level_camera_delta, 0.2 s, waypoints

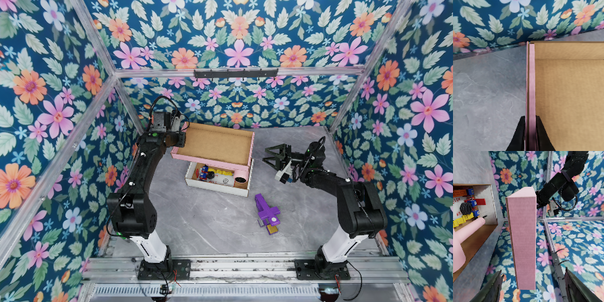R 159 674 491, -98 0 20, 0 -100 0, 67. L -221 670 593, 13 72 69, 98 1 -20, 10. Camera 910, -1 79 61, 100 2 0

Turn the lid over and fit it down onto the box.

R490499507501502500501 L502491487501502499490
